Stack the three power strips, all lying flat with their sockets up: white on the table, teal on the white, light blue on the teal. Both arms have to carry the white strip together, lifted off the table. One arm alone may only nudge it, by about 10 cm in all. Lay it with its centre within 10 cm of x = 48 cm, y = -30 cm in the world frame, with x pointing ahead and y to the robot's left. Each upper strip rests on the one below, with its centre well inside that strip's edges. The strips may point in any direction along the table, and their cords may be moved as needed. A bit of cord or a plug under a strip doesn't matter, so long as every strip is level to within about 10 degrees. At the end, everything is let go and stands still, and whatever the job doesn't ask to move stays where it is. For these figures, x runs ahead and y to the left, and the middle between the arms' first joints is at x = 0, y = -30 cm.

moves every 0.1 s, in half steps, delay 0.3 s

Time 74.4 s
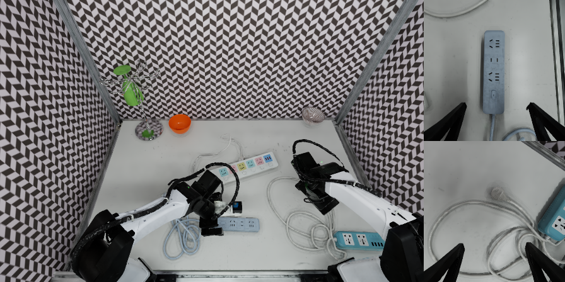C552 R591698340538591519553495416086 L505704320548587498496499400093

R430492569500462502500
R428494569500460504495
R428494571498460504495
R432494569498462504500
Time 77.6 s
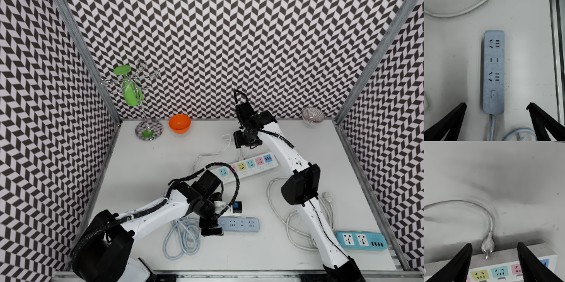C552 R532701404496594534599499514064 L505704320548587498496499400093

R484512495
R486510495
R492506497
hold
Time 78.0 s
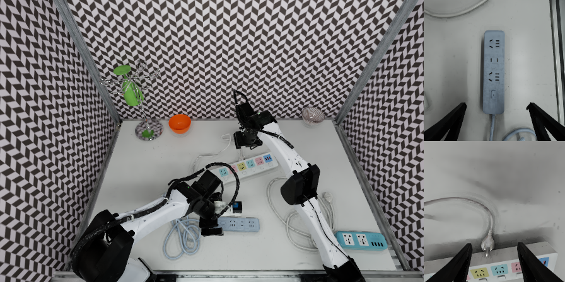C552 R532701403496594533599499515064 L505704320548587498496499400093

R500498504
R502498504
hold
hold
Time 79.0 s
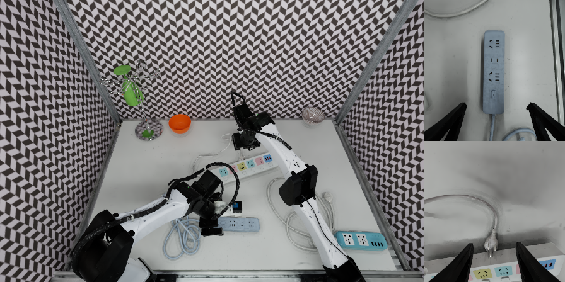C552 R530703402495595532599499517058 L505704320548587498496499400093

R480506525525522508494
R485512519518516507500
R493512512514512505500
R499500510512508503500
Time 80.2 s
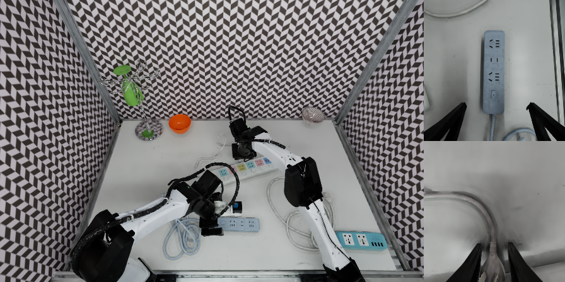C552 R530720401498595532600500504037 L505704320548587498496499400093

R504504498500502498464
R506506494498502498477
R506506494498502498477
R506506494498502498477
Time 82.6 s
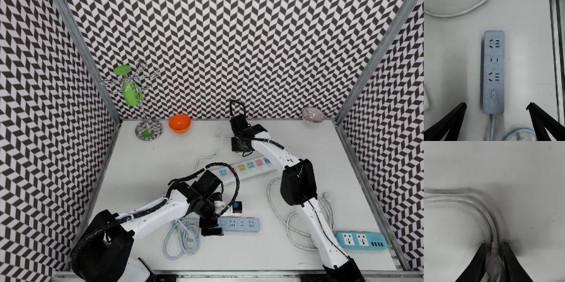C552 R530719413498590544600500504024 L505704320548587498496499400093

R512502529510502499490
R512502525508500499490
R510502525508500499490
R510502525508500499490
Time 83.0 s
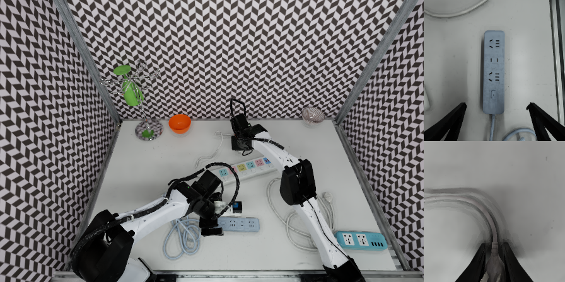C552 R530719415498589546600500504024 L505704320548587498496499400093

R510502525508502499490
R510502525508502499490
R512502525508502499490
R510502523508502499490
R509502519
R509504513
R506504506
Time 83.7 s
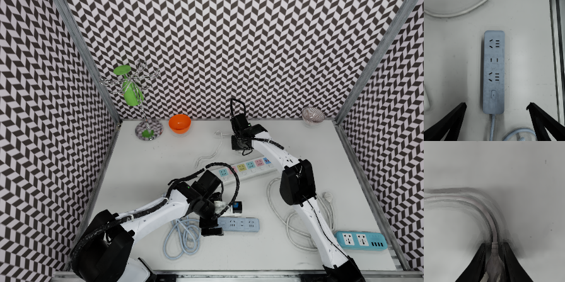C552 R530719416498588548600500504024 L505704320548587498496499400093

R506504502
R504504498
R504504496
R504504496
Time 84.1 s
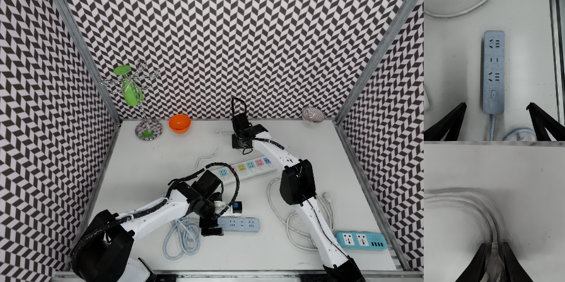C552 R530719419498586550600501503024 L505704320548587498496499400093

R504504496
R504504496
R504504496
R504504496
R504504496
R502504496
R504504496496500500539
R502504496498500500539
R502504496496498500530
R487500491
R483500487496494502500
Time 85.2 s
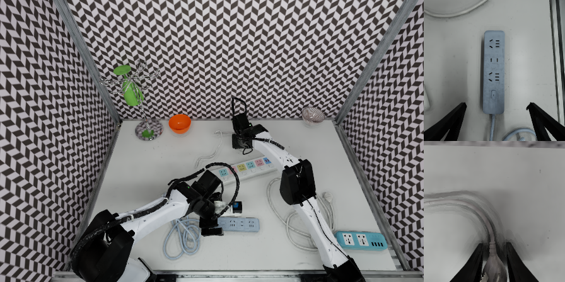C552 R532719419499586551600500502046 L505704320548587498496499400093

R483498487496494502500
R485500489496496500500
R491488487
R493476484
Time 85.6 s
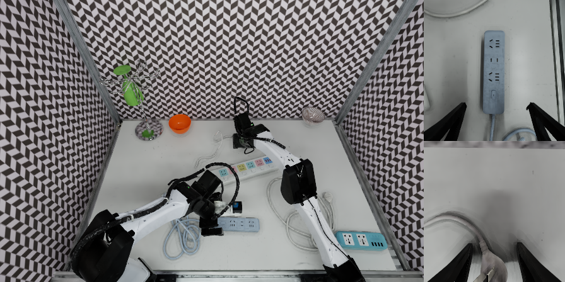C552 R533719420500586551600499501062 L505704320548587498496499400093

R495448478
R496420470
R507398453500502502500
R511376449504506504500
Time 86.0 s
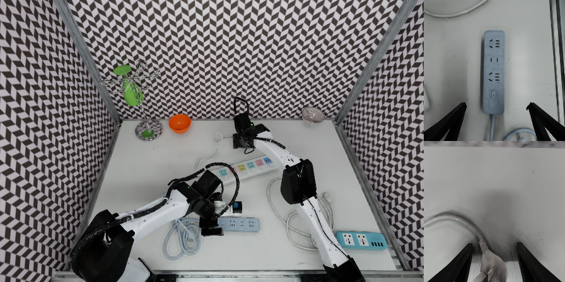C552 R533719420500586551600499501062 L505704320548587498496499400093

R521374449512516505500
R527378456523528509500
R530396464527532508500
R532410472531536508507
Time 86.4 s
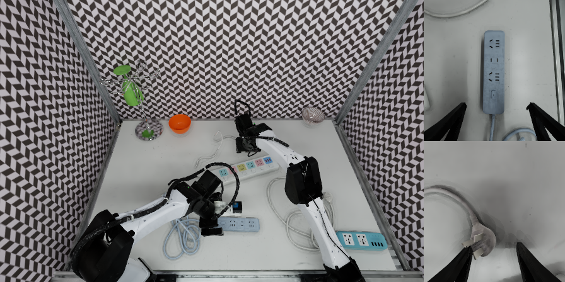C552 R537717410505591541600495501062 L505704320548587498496499400093

R535416478533540508507
R538420473533542508500
R540418471535542508500
R542416471537544508500
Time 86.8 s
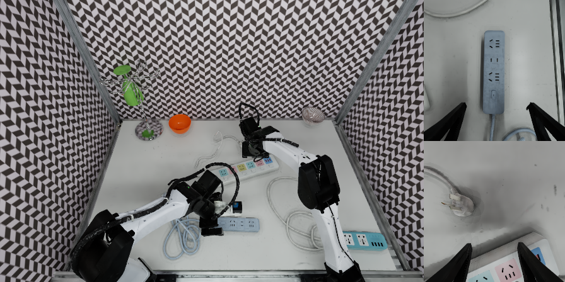C552 R545712397513591538599491489066 L505704320548587498496499400093

R542420469534544506500
R544424467532544506507
R546430463532544506507
R548432461532544504500
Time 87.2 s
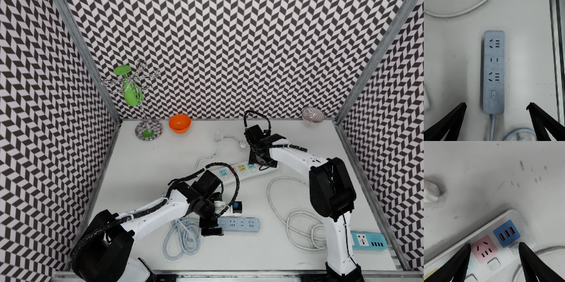C552 R554710387523590538595488471068 L505704320548587498496499400093

R548434461532544504500
R549436459530546504500
R551442455528544502500
R555444450528544502507
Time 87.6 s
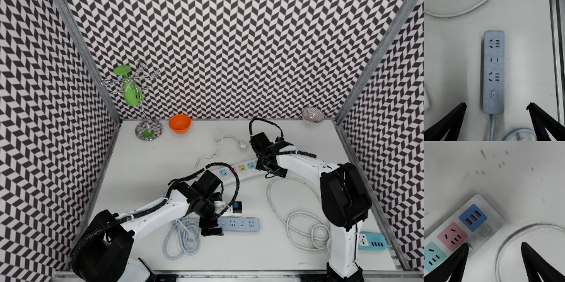C552 R562708377532588536587487453075 L505704320548587498496499400093

R557446446526544500507
R557448446524544500500
R559450448524546498500
R562454444524546498500
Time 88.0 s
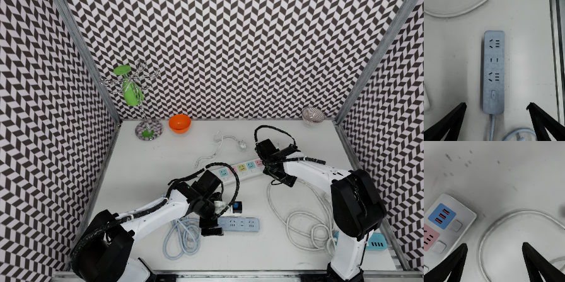C552 R570706367540585533577489437080 L505704320548587498496499400093

R564456442524544496500
R566458440522544497507
R568458441524546496507
R566460442522544497500
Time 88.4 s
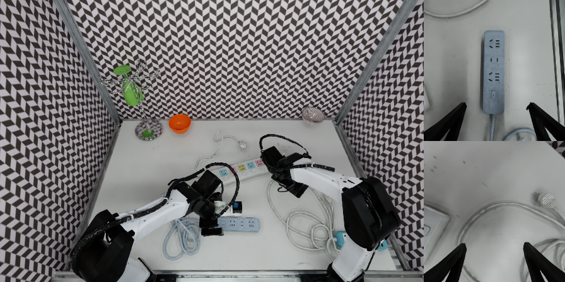C552 R578705356547584527563489423081 L505704320548587498496499400093

R568462437522544495500
R568464435520544495500
R566466436520542495500
R566468436520542493507
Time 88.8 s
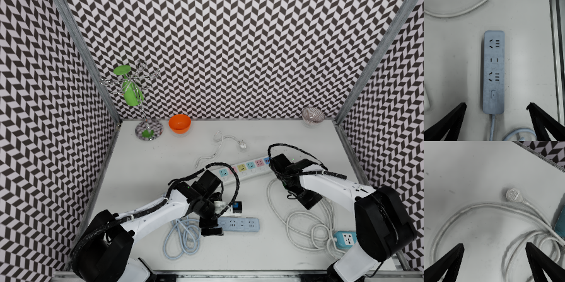C552 R587703345554582520547490412088 L505704320548587498496499400093

R566472434518540493506
R566474434518538493500
R568480433518534493500
R566484434518530493500
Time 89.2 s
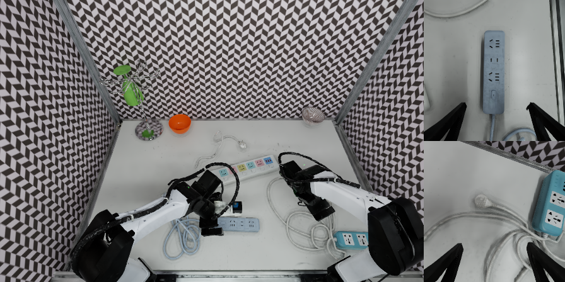C552 R597702334558581510529491405092 L505704320548587498496499400093

R566488434516528493500
R547486457514520493500
R544488463514516493500
R540490467513514491500
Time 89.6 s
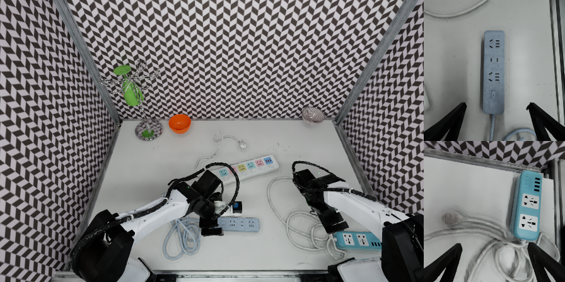C552 R606703322560580502512493401094 L505704320548587498496499400093

R542492465514514493500
R538490473516510493500
R533490484516508493500
R526488492514504493500
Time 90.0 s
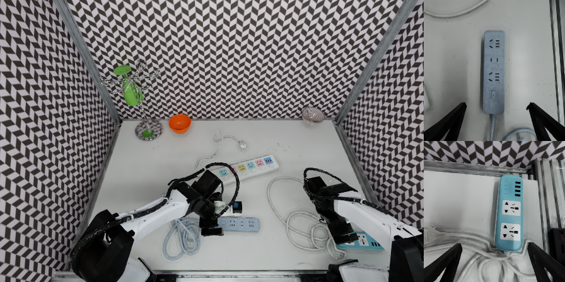C552 R613704313561579495502493400094 L505704320548587498496499400093

R522488499514504493500
R520488501514502493500
R522488499513502491500
R522488499513502491500
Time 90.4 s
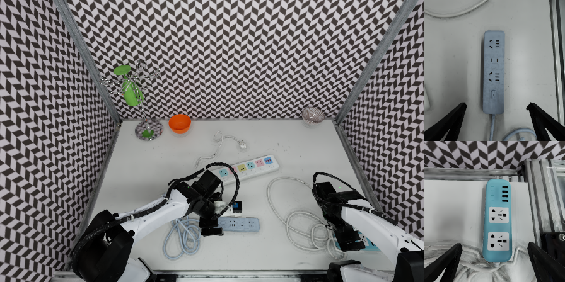C552 R616705308561579493497493400094 L505704320548587498496499400093

R522488499513504491500
R520486501516502493500
R514486507516502493500
R513484511514500493500
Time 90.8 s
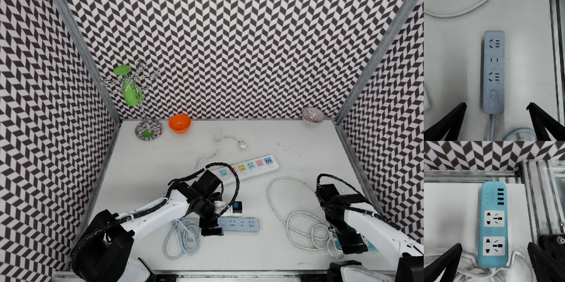C552 R618705306561579492495493400094 L505704320548587498496499400093

R511486513514500493500
R511486511512500493500
R509486511513500491500
R509488509512500493500
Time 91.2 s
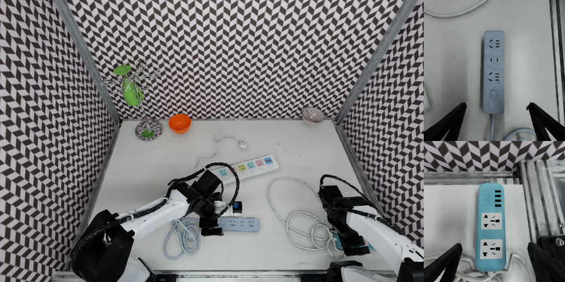C552 R619706305561579492494494400094 L505704320548587498496499400093

R507490508508500495500
R504496504
hold
hold
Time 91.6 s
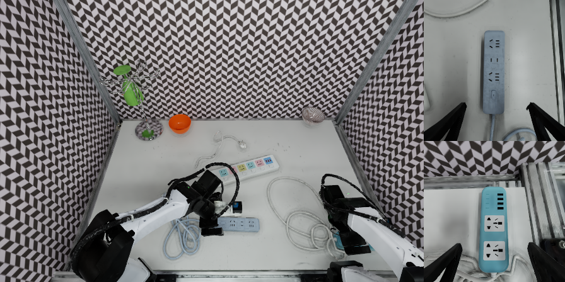C552 R620704306563578495494498400094 L505704320548587498496499400093

hold
hold
R504512498 L506512502500500498500
R508522497 L512526501500502496500
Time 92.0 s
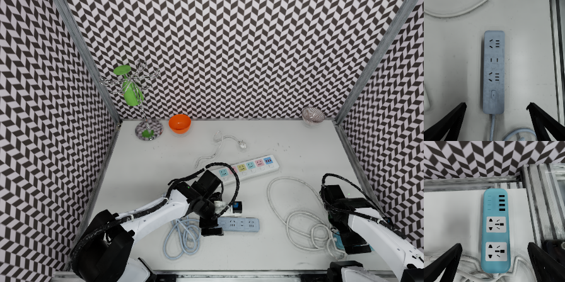C552 R620704306564577496494500400094 L505704320548587498496499400093

R518540497 L522548503500504494484
R522552503 L526572500496504494484
R523556509 L528578496496504496491
R521554517502494500500 L530570498
R515540521506494500500 L528550500502502494500
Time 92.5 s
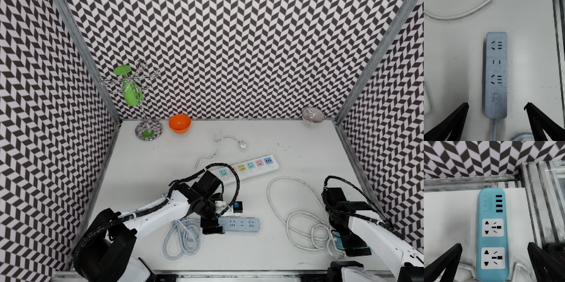C552 R622708304563577494492499400094 L506707321550587499496500400083

R511530521506494500500 L524540502
R507516522506494500500 L516526499
R503508518504496500500 L510520497
R501504512 L506516494
